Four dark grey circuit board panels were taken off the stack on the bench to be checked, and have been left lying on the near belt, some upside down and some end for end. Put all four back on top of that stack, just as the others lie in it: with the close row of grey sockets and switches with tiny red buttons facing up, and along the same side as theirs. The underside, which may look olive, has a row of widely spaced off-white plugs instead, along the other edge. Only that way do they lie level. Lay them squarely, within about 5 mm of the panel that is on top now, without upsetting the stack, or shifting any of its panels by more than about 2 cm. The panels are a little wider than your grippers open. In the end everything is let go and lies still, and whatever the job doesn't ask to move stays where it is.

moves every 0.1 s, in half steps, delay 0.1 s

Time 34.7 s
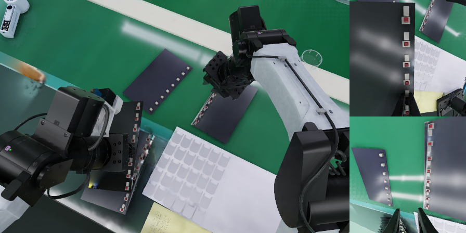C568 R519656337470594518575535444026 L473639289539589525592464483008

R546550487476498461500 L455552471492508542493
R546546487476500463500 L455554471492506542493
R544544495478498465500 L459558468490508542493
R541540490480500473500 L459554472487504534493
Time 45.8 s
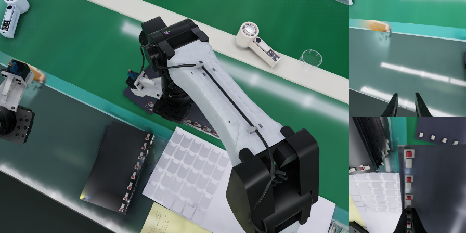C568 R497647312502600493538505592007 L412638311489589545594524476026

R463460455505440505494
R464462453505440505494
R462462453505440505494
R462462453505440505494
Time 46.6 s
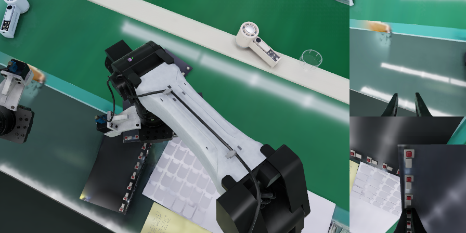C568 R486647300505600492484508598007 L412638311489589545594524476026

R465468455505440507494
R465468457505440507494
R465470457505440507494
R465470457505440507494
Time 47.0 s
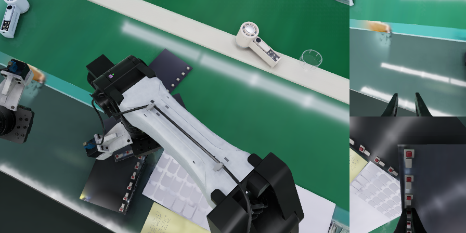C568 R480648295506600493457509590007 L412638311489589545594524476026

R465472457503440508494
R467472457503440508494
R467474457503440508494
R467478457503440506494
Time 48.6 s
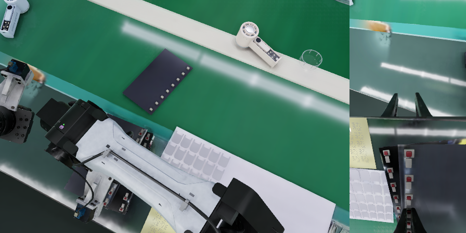C568 R466651280505600496407506536007 L412639311489589545594524476026

R496494485500484500494
R500492488500490498494
R502492488500492498494
R500492488500492498494
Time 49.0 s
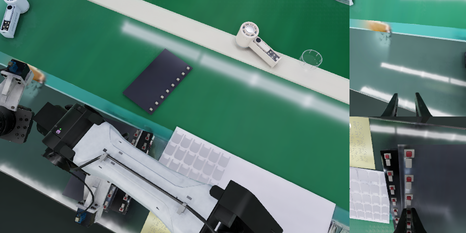C568 R465651280505600496406506533007 L412639311489589545594524476026

R502492489500494498494
R502492489
R503492493
R505492495
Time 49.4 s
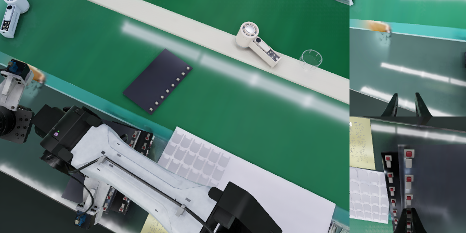C568 R465651279505600496405506530007 L412639311489589545594524476026

R504492497
R502492498
R500492500
R498492500
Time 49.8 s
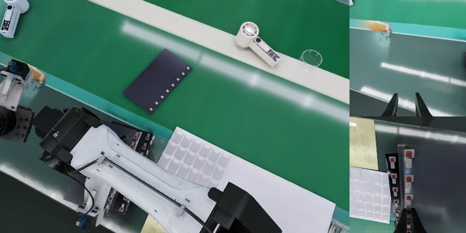C568 R465651278507600495405508530007 L412639311489589545594524476026

R496492503
R496494503
R496494503
R498496500
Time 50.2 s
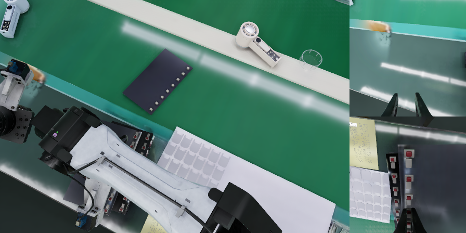C568 R465650278507600496405508530007 L412639311489589545594524476026

R498496500
R498496500
R498496500
R498496500
R498496502
R498496502
R498496502
R498496502
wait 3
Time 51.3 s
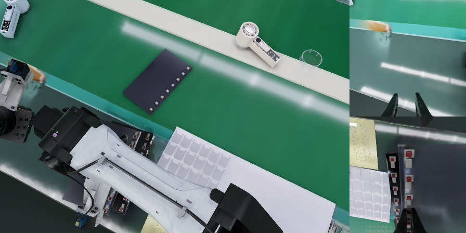C568 R465650278506600496405507530007 L412639311489589545594524476026

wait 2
R517502503502500502494
R529504506504500501494
R535506505506500499494
R532512507
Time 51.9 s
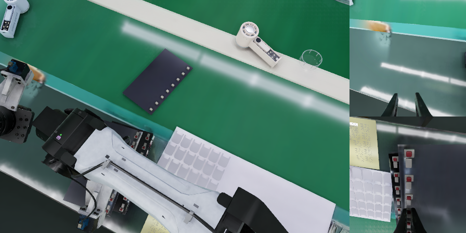C568 R467649277505600498405505530007 L412639311489589545594524476026

R528520512506500497494
R526524512
R520526509
R511526508
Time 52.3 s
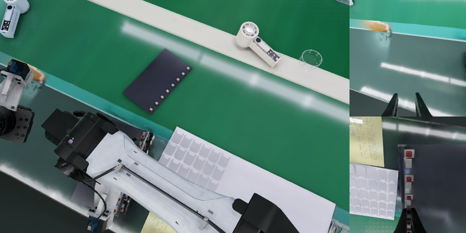C568 R470650278505600500405505530007 L412639311489589545594524476026

R509524507
R509528505
R509528505
R509526505
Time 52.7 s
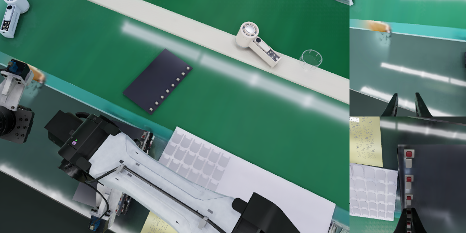C568 R470652278505600501405504530007 L412639311489589545594524476026

R509520505
R511516504
R511516504
R512516502
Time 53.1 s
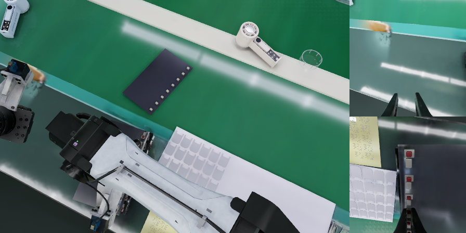C568 R470652278504600501405504530007 L412639311489589545594524476026

R512516502
R511514502
R507508503
R502506502
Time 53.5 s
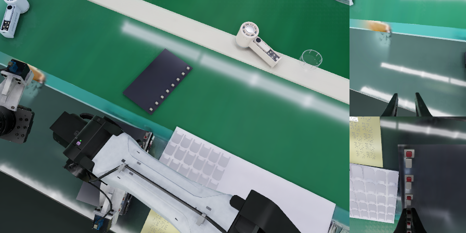C568 R471654279505600501405505530007 L412639311489589545594524476026

R502504500
R502504498
hold
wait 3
R498496500500500500514 L517504505500502498500
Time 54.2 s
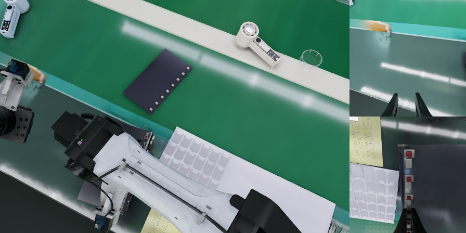C568 R472654279506600501405505530007 L412639311489589545594524476026

R498492502500500502508 L532508511499506496500
R498466502500500502512 L556514524501508494500
R498440502 L576518533503512491500
R498440500 L559514527503506493500
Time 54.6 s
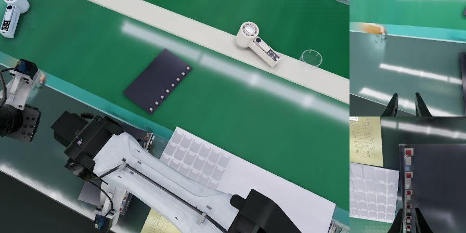C568 R471652279505600501405504530020 L419640313493589544593522470026

R506452499496506503505 L559514529505504491500
R517468493494514503505 L566516530505504491500
R515474494495514505500 L555514526505504491500
R515466496494524513500 L561514529505506491500
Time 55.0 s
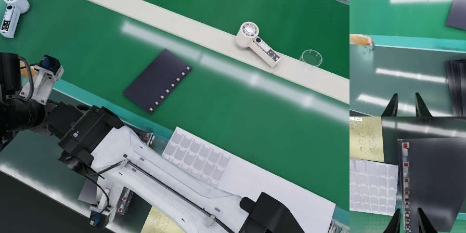C568 R472647281504600501406503533024 L429643317498589545592520465026

R519462495491534518500 L566514532504506489500
R519470493490530514500 L555512526505504491500
R519474495488534516508 L566512530505508491500
R521478493487536518508 L570508535506508489500
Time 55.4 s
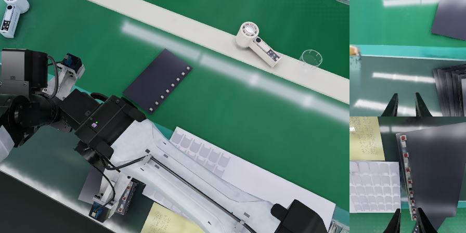C568 R475643282497600500411497545028 L436645320502589545591517462026

R517484491488530516500 L560506531507506491500
R516480498491534520505 L568508534506508489500
R514478500492536524505 L573506537508506487500
R510484498491530520500 L562504533506506489500
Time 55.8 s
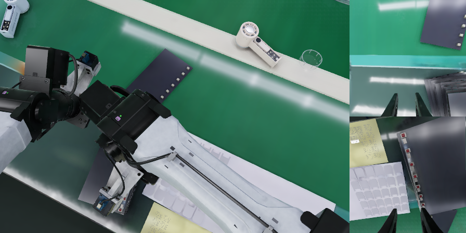C568 R480641282491600496419495559036 L445648324506589546590515458026

R511482504491534522500 L572508533506508487500
R511482504492536524500 L576508535506508487500
R508488501491530520500 L566506530506508487500
R511482504494534523500 L574510531506510487500
